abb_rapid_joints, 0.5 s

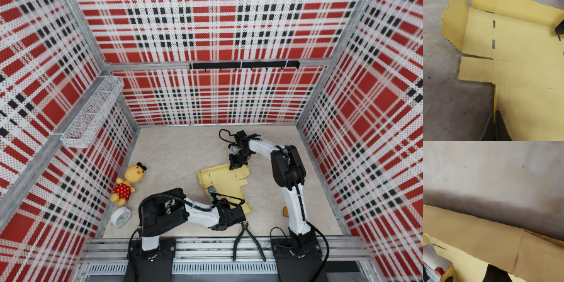R joints 22 132 100 -54 -28 8, 387 -62 31, -12 46 -88, 22 -85 -47, 0. L joints -76 108 52 -22 -48 -91, 203 20 29, 75 5 -66, 26 -94 22, 2. Camera -123 35 884, 64 1 -77, 0 -100 -2
T_ROB_R: MoveAbsJ [22.4,131.5,99.7,-54.1,-27.9,8.5], vmax, fine, tool0;
T_ROB_R: g_MoveTo 0.0;
T_ROB_L: MoveAbsJ [-75.8,108.2,52.3,-21.8,-48.1,-90.7], vmax, fine, tool0;
T_ROB_L: g_MoveTo 1.6;

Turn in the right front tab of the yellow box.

T_ROB_R: MoveAbsJ [22.4,133.8,97.7,-50.9,-29.2,7.4], vmax, fine, tool0;
T_ROB_L: g_MoveTo 0.0;
